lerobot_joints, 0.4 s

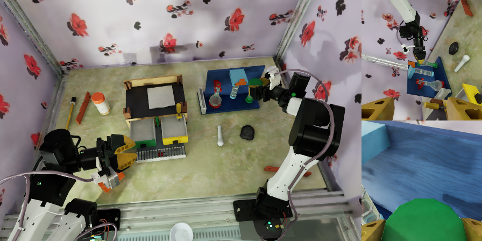R joints -23 109 61 15 -52 -26, 477 -368 125, 79 52 -34, 54 -84 -2, 58. L joints -16 32 33 -19 61 86, 143 113 270, 21 -97 -15, -37 7 -93, 43. Camera -117 -19 841, 52 -2 -85, -7 -100 -2
{"right_j1.pos": -23.1, "right_j2.pos": 108.8, "right_j3.pos": 61.1, "right_j4.pos": 15.0, "right_j5.pos": -51.7, "right_j6.pos": -25.6, "right_grip.pos": 62, "left_j1.pos": -16.5, "left_j2.pos": 32.0, "left_j3.pos": 33.3, "left_j4.pos": -19.4, "left_j5.pos": 61.4, "left_j6.pos": 86.1, "left_grip.pos": 46}

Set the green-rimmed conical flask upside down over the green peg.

{"right_j1.pos": -23.0, "right_j2.pos": 109.5, "right_j3.pos": 59.4, "right_j4.pos": 17.5, "right_j5.pos": -51.2, "right_j6.pos": -26.0, "right_grip.pos": 19, "left_j1.pos": -16.5, "left_j2.pos": 32.0, "left_j3.pos": 33.3, "left_j4.pos": -19.4, "left_j5.pos": 61.4, "left_j6.pos": 86.1, "left_grip.pos": 48}
